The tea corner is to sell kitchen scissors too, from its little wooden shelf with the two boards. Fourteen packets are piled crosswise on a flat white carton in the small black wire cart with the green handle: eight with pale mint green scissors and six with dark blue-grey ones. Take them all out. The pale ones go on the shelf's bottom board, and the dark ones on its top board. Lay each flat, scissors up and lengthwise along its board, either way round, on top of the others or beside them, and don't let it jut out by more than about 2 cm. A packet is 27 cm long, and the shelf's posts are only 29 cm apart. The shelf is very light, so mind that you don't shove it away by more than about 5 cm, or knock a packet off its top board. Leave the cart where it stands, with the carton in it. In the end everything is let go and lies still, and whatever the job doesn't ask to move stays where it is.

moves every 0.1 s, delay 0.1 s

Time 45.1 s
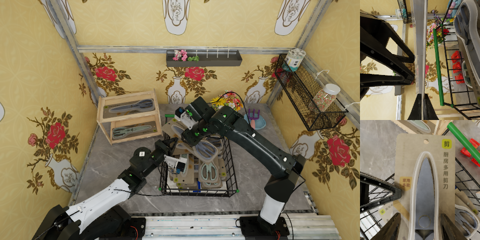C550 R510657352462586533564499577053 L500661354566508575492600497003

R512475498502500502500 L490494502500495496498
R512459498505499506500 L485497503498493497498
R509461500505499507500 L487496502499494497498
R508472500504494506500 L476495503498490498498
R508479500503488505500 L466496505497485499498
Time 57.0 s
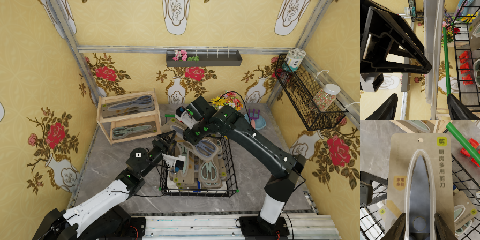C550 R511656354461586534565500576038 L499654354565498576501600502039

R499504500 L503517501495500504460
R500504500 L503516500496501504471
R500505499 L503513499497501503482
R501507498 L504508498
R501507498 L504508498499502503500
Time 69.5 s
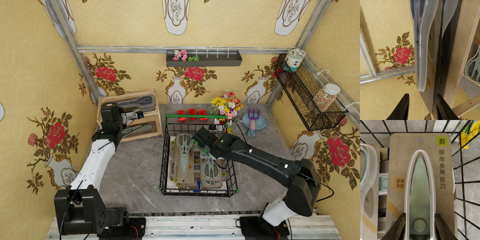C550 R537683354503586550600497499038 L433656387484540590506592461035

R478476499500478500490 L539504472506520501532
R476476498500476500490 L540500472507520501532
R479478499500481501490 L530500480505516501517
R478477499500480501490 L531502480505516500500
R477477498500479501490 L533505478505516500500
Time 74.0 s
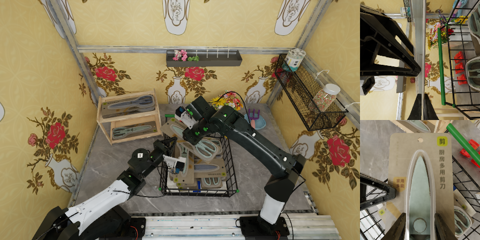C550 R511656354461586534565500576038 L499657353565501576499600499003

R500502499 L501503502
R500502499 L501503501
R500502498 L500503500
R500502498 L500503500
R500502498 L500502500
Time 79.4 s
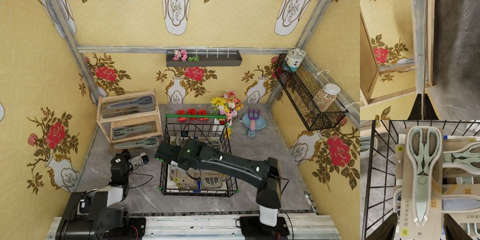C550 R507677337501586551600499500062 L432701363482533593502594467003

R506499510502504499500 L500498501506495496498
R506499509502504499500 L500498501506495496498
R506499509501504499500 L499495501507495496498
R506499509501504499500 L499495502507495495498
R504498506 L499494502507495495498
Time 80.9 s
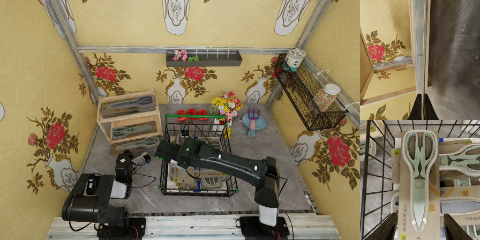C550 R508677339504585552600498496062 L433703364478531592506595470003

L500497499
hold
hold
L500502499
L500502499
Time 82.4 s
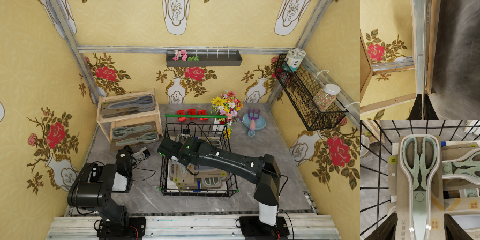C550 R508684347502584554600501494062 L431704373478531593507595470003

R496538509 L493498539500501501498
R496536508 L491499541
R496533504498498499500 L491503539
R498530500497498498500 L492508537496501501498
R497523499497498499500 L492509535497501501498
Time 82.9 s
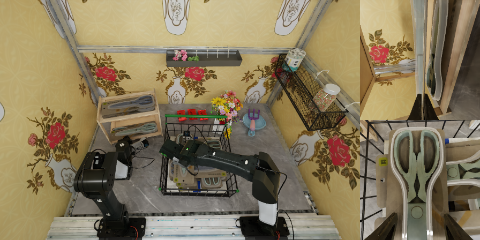C550 R509693350504584554600499494062 L428701389477528593507596473003

R498518498497499499500 L492505535499501501498
R497515498497499500460 L494514525497501501498
R498515497497499499460 L496524514494501500498
R499515497497499499460 L499533503488501499534
R499515497497499499462 L500537498483501498534
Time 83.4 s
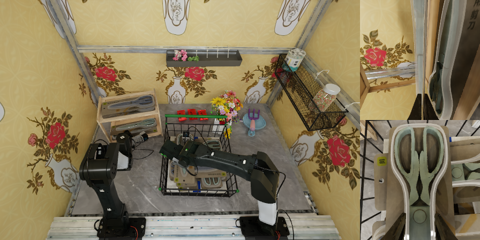C550 R509694350503584554600500494038 L427706395478531592508595470024

R500515496497499498462 L499528500482501497522
R501515495496499497462 L498522502481501496500
R506509494495499495490 L498511504486501497500
R510503492494499493490 L498501505492501498500
R509488492494499494490 L500500497495500498500
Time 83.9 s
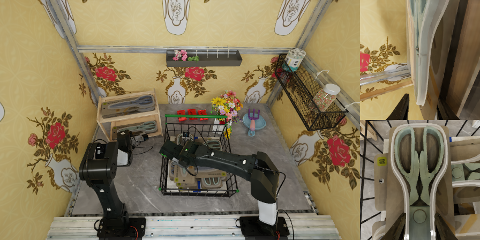C550 R509694350504584554600499494038 L426708397478542588509591459036

R508474492495498495490 L502503489496500498500
R508473493496498495490 L502504488496500499500
R499466498499496500490 L506509477495501499500
R490463503502493503490 L510513468494503499500
R490464504502486503490 L514508466494507499500
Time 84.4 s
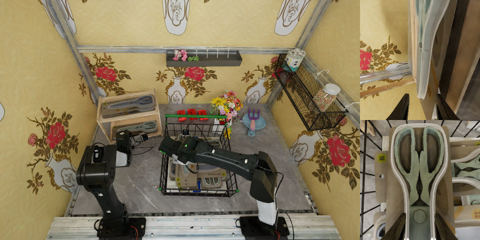C550 R509687349505587549600496497038 L427708391479543588510590458036

R493467504502481502490 L519499473495511500500
R498469503501478501490 L525488478498515499500
R499463503502477503490 L529486475497518500500
R499461502503480505490 L527494475494518500500
R498461501504481506490 L527494475494518500532
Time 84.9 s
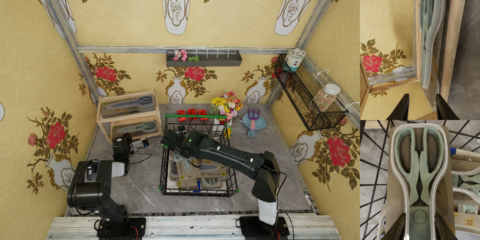C550 R509683350496588547598493520038 L433697383491537592506593463036

R497464500503482506490 L527495473494518500532
R498465500503481506490 L528494470494518499516
R498469500503486506490 L522502477493514500500
R497467500504486506490 L522502478494514499500
R497465500504485506490 L524503476494514499500
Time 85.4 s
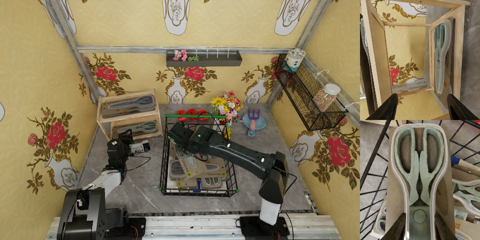C550 R509678350488589543592494538038 L441685376508531595501595469067

R497463500504483507490 L527496472496515499500
R497463501504487508490 L521498479496512500500
R497460501505487508490 L523500481496512500500
R496458501505486509490 L526503480495513500500
R497456501505484509490 L530495477497514500500
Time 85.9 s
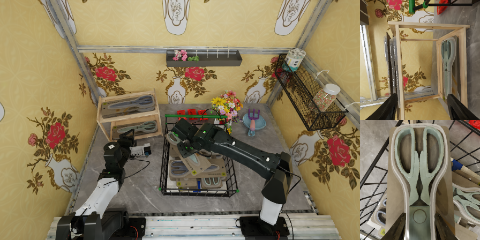C550 R510676350482590539585495552038 L449676369521524595499597476067

R497458501505488509490 L523499481497511500500
R497457500505489509490 L525502482497510501500
R497458499505488508490 L528505483497511501500
R498458499505487508490 L534501480499512501500
R499461499505490508490 L523505485497508501500
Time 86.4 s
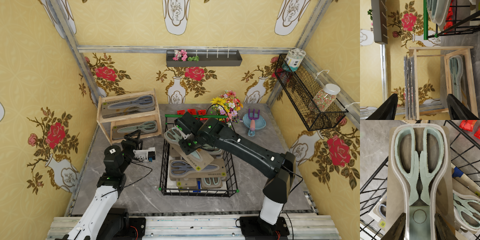C550 R510671352475590535577497564038 L462665361537513592497599488067

R498462499504491508490 L525506485497508501500
R498461498504490508490 L527507485497508500500
R498460499505490508490 L532505483498510500500
R498462500505489508490 L533503483499510500500
R498465499504489507490 L533502484500509500500
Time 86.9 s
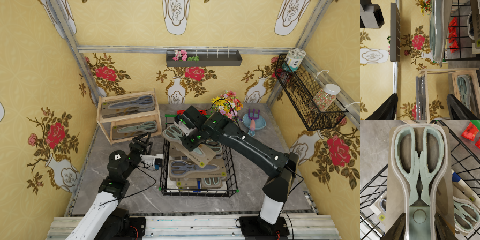C550 R511667353471590533571497570038 L473661355549507587497600494067

R497466499504491507490 L526505488499506500500
R496468500505493508490 L524504489500506500500
R496471502504495507490 L524502490500506500500
R496475501504496507490 L526500489501506499500
R496475501504497507490 L528500489501507499500
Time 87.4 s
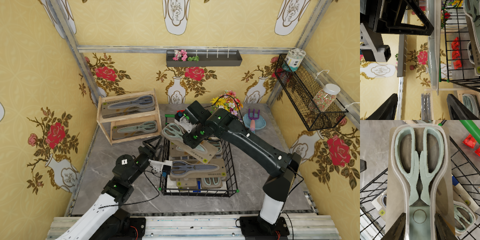C550 R512662353467589532566498575038 L486658348561501579499600500067

R495480500504498506490 L524502497500505500500
R495480499503498506490 L520504504499503501500
R495480500503499506490 L517506511497501502500
R495480500503499506490 L514502514
R495482500503499506490 L510497512
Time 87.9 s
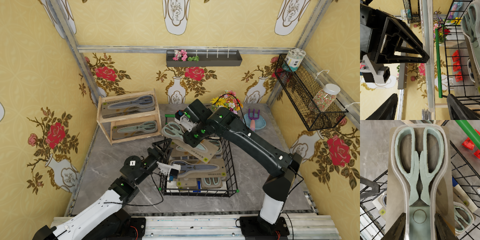C550 R511660354465588532566499576038 L495660348566502575498600499067

R497487500503499504490 L508493511
R498491500502499503490 L508494510
R499491500502500503490 L508496510
R499491500502500503490 L508497510
R499492500502500503490 L508497509498499501500
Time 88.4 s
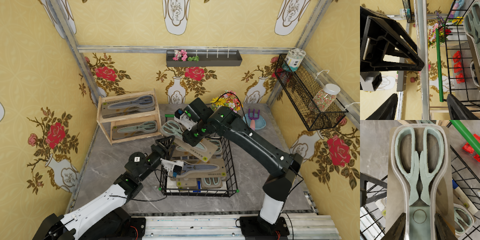C550 R511659353463587532565500576038 L497659351566501575499600500067

R500493500 L507497509
R500497501 L507499508
L506501508
R500503501 L505502507498500502460
R500503500 L504501506498500502460
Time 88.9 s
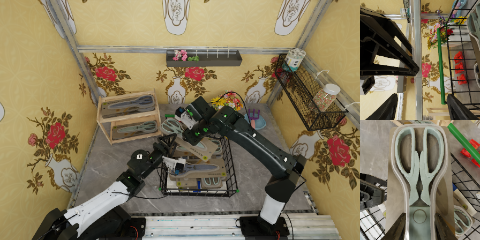C550 R510656353461585534565500576038 L499658352566501575499600500048

R500503500 L503500505499500501460
R500503500 L503500504499500501471
R500503500 L503501504498500502482
R500503500 L503503504498500503500
R500504500 L503503504499500503500
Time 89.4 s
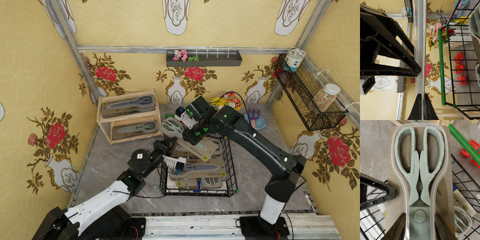C550 R511656354460585534565500576038 L499657353566500576500600499003

R500504499 L502504502499500503500
R499504499 L501504501
R499504498 L500503501
R499504498 L500503501
R499504498 L500504501
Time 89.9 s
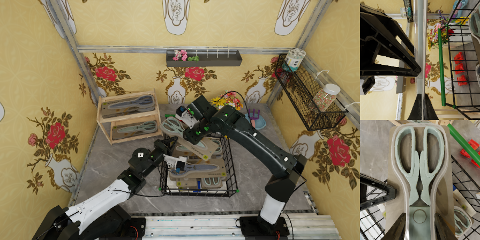C550 R511656354460585534565501576038 L500657354566501575500600499003

R499504498 L500504500
R499504498 L500504500
R499504498 L500504500
R499503499 L500503500
R499503499 L500503500
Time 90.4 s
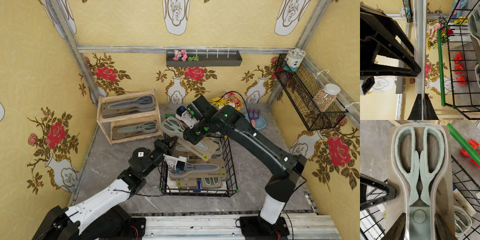C550 R511656354460585534565501576038 L500657354566502575499600498003

R499503499 L500503500
R499503499 L500502500
R499502499 L500502500
R499503499 L500502500
R499502499 L500502500
R499502499 L500502500
R499502499 L500502500
R499502499 L500502500
R499502499 L500502500
R500503499499500499517 L500502500
R500503498499500498517 L500502500
R504498495498499498515 L500503500
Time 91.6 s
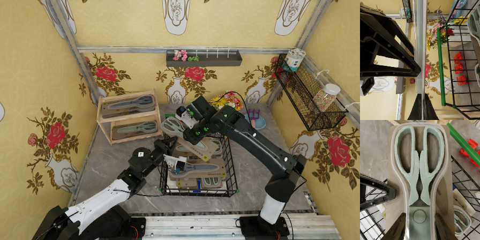C550 R510656353461586534565499576053 L500660354566506575494600498003

R512493496498500498500 L500494499500500496498
R517477499500500501500 L494489498500498493498
R516461500503499504500 L489491498499497493498
R513464501503499505500 L490492498499497494498
R512472499503494505500 L478500497497494495498
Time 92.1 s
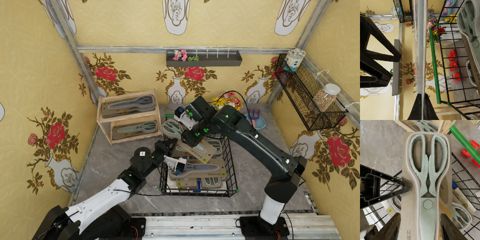C550 R510649351458584535564499577053 L499660353565507576493600497003

R512484497503489503500 L465509498494491496498
R512487497502489503500 L469510499494492496498
R516489495502486504500 L467509498494492496498
R519492495503484504500 L465510497494491496498
R521495494503482504500 L458512496493490496498
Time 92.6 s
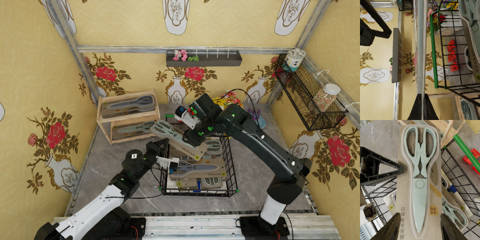C550 R513650348455584529553499585053 L484662353554509584494600493003

R521496493503480505500 L456510495494489495498
R521498493503479506500 L458511496494490495498
R518498494503482505500 L467513496494493495498
R517501493503482505509 L467514497495493495498
R517504493503482505509 L466513497495492495498
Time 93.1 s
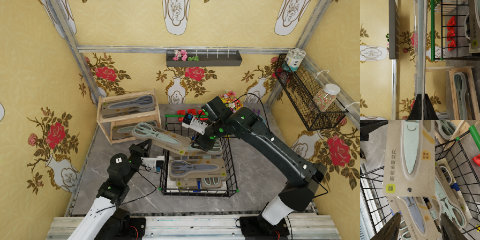C550 R520656345450584520535499594060 L467663353539511591498599489003

R518505494503485505505 L469511497496493495498
R518504495503486505500 L468509498497492495498
R516503495503486505500 L466511499498491495498
R515503496502488505500 L467511499498490495498
R515505496502489504500 L466511500498488495498
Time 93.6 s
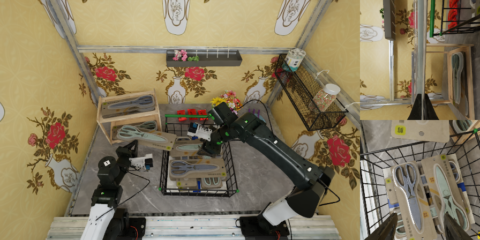C550 R526664342449585512522499598062 L450665353523511597501599488003

R515506495501489504500 L465510501499487496498
R514504496501490504500 L468510502500488496498
R514504496501491505500 L467513504500486497498
R514506495501491505500 L466513507502484497498
R514507494501491504500 L470517510502483498498
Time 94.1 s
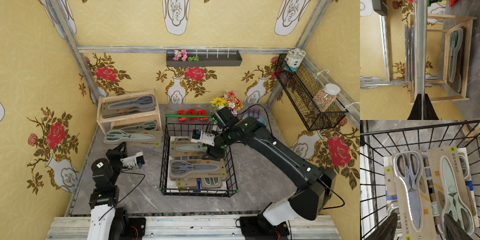C550 R530670341450586507514500599062 L439670354507515599504599485003

R512506495501491504500 L474520511502482499498
R511505496501492505500 L484521512502485499498
R511505496501493505500 L491519513503487499498
R511504497501493505500 L495516513504488499498
R509502497501494505500 L496512512505489498498
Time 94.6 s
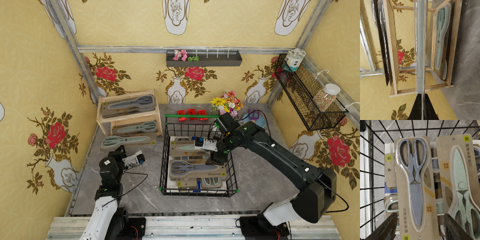C550 R533678339452587503506500600062 L434686359491526596504596474003

R508500498500495505500 L497509510506490498498
R508499497500495505500 L498506509506491498498
R507495498500496505500 L498498506508493497498
R507495498499497505500 L498498505507494497498
R507494497499498505500 L499498504507495497498
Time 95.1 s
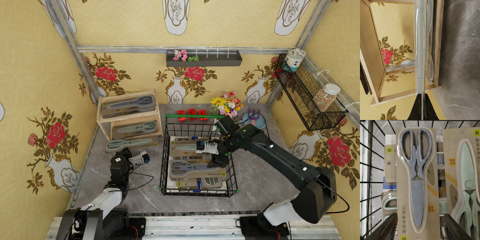C550 R534681338452588501501499600062 L435694362484530594503595470003

R507494497499499505500 L500499504506496496498
R506493497499499505500 L501501503505497496498
R505490499499499506500 L500499502505496496498
R504489499499499506500 L501500502505497496498
R504490499499499505500 L501500502504497496498
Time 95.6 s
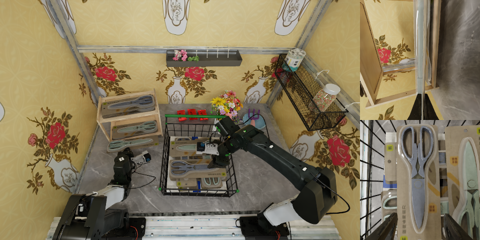C550 R535682338452588501501500600062 L436699364482532593503595468003

R504490499499499505500 L500500502504497496498
R504491498499499504500 L501499502505497497498
R502493497499499503500 L501497503505497497498
R501496496 L500496503505497496498
R500498498 L499493502506497496498
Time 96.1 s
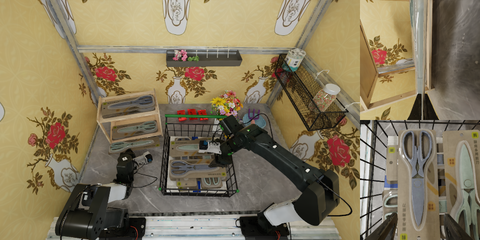C550 R536680338448586500500500600062 L436702364480534592502594465003

L499491502507497496498
L500490502507498496498
L499490502506498496498
R500499502 L499491501506498496498
R500499502 L499492501506498496498
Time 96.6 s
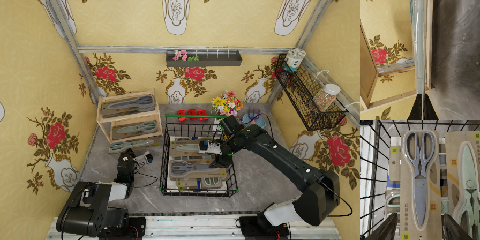C550 R536680337448585499499501600062 L436701365479533592503594467003

R500499502 L499493501505498496498
L500496500503499497498
hold
L500502498
L500502498
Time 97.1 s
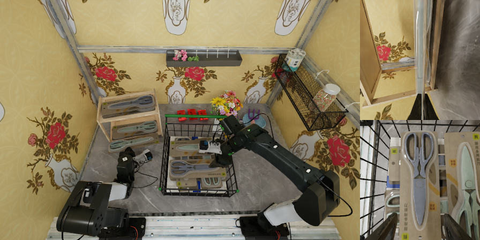C550 R536680337448585499499500600062 L436699365479529593507596471003

hold
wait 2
R495503505502501501500 L501498507500501500498
R489506510504502502500 L501496513501502500498
R480518509504501502500 L498497525
R474531506 L495496535
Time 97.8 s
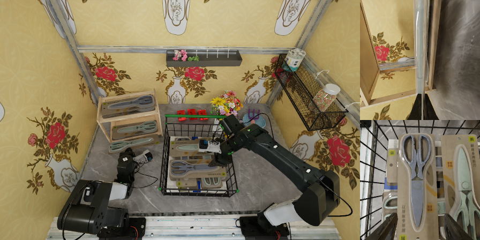C550 R534679340446584503501497600062 L436701367479531593507595469003

R479531502 L495493530
R483535501499500499500 L495491530503502501498
R485536501500500499500 L496491532502502501498
R487539498 L493493539
R488538498 L492497541
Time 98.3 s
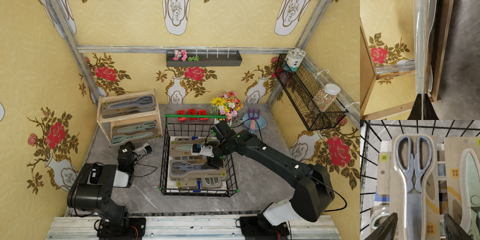C550 R528691338446584500499499600062 L434700379479530593508595471003

R493532498499500498500 L492501539
R496528497499500497500 L492502538
R498521496 L492497538501501502498
R499516496 L491494538502501502498
R499514496499500498460 L493506526499501501498
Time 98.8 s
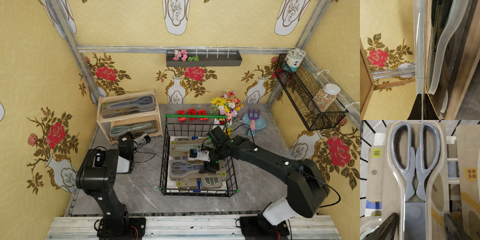C550 R526697338446584500499499600062 L430700394479528594508596473003

R500514496498500498460 L495519514495501501498
R501514496499500497460 L498529502488502500534
R501514496498500497463 L500531498484502499534
R502515496498500497463 L499521501483502498522
R502515495498500497463 L498516502483501497500
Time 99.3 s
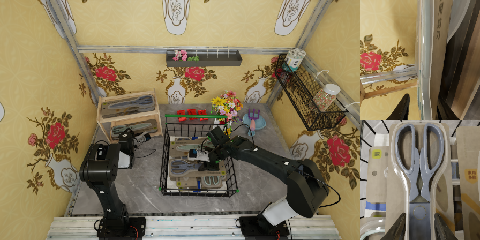C550 R526697338446584500498499600038 L430706396479536591508593465035

R505510491496500495490 L497506504487501498500
R507505488494500494490 L497498505492500498500
R506490488494500494490 L499498497495500498500
R505475489494500494490 L500498490497500499500
R503474491495500495490 L500499489
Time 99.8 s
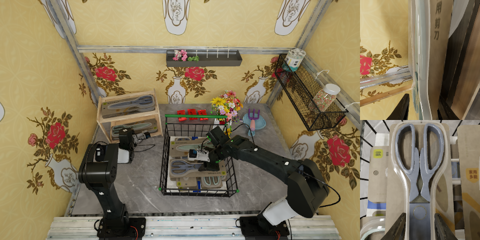C550 R527694337450586497499502600038 L429705397480542588510591459035

R500468498498502498490 L504504477496501499500
R499467501500504500490 L508507468495502499500
R499460505500509500490 L513503467495506499500
R500455508501513500490 L517496473496509499500
R498449511502517501490 L522486476498514499500
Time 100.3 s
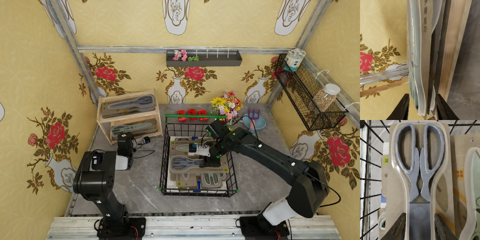C550 R526684339451587501506502600038 L431703388482542589510591459035

R497448513502519502490 L527483471497519500500
R493451515502522502490 L531479466498521500532
R491455517502524502490 L533476465498523500532
R489467516501523501490 L533481466498522500517
R488478514500521500490 L532487468497521500500
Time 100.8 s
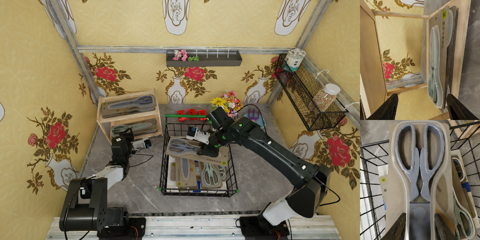C550 R522666345451586516530499595038 L441685379502531595503595469067

R491485512499518500490 L528498472495517500500
R490485511500516500490 L528499473495516500500
R490482512501515501490 L529496473496516500500
R490481511502513502490 L527496475497515500500
R490483510502513502490 L529496475498515500500
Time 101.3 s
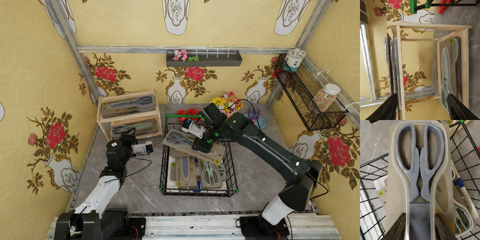C550 R518664348457587523547500588038 L450673370519522596499597477067

R491484510502512501490 L532499475498515500500
R491485509502511501490 L530503477497513501500
R491485509502510502490 L531501478498513501500
R492485508502510502490 L533502478499512501500
R493485508503508502490 L530505480498511501500
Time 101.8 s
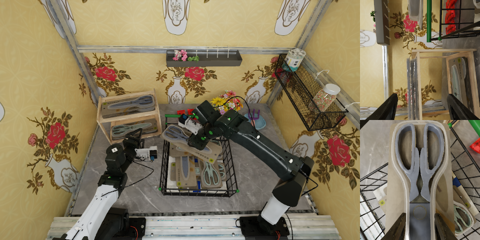C550 R515662351460588527557501582038 L463665363535513593497599487067

R492485508503508502490 L531505479499511501500
R493486508503508502490 L530503481500510501500
R493486507503507502490 L528504482499509501500
R493486507503505502490 L528502483500509500500
R492485507504504503490 L529500483502509500500
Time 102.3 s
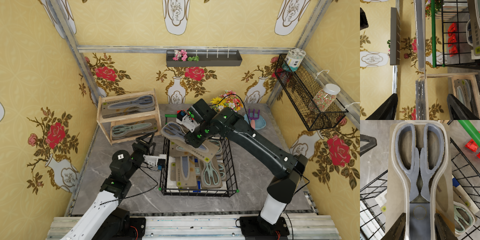C550 R512660352463588530564501577038 L478661354552507585497600494067

R493486506504503503490 L522503488500506500500
R495488504504502503490 L521502488501506500500
R496488504504501502490 L521500489501506500500
R496488504504501502490 L524499487502507499500
R496488504504501502490 L524499487502507499500
